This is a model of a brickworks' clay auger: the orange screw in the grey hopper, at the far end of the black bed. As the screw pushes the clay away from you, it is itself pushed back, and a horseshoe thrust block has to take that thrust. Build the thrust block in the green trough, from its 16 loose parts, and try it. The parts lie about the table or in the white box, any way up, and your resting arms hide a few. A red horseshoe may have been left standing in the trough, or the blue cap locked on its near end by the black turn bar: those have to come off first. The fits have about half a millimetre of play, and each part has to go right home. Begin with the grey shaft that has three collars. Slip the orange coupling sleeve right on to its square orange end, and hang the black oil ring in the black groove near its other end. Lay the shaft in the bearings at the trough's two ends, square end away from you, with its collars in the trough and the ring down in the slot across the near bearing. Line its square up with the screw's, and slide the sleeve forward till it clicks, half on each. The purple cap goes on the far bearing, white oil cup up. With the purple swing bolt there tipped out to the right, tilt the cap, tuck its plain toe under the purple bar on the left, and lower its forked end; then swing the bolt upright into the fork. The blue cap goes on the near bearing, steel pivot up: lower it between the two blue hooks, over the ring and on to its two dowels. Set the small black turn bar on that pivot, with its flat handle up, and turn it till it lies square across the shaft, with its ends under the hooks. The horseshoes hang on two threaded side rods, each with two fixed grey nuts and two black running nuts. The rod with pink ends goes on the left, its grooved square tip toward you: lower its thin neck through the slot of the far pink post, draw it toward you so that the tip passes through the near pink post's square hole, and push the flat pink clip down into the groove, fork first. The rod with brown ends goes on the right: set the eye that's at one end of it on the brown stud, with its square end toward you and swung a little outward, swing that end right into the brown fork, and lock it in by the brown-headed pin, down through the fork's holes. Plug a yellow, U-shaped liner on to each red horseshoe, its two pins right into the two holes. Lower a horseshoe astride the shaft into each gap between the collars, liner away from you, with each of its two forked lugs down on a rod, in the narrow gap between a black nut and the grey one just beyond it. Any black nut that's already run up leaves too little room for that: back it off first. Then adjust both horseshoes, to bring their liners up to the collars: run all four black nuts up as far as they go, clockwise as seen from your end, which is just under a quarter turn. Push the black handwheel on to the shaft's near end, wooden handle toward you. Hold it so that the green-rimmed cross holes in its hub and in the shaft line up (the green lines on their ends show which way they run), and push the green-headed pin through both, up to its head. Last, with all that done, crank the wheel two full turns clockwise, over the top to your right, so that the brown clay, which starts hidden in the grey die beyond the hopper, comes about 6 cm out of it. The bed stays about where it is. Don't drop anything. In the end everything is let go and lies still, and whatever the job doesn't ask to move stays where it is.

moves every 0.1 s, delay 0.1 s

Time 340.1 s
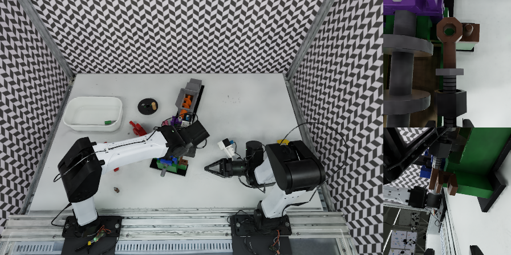C559 R511703328401512502512596526025 L492698352508587549598504478020

L510515503500507497490
L509516504499505498490
L508516504499504498490
L507516504499503498490
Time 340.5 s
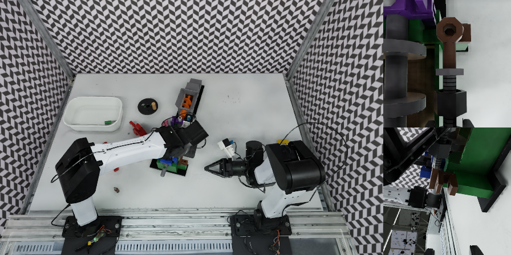C559 R511703328401512502512596526025 L493698352511586549597503474020

L507516504499503498490
L500500500500500500490
hold
hold
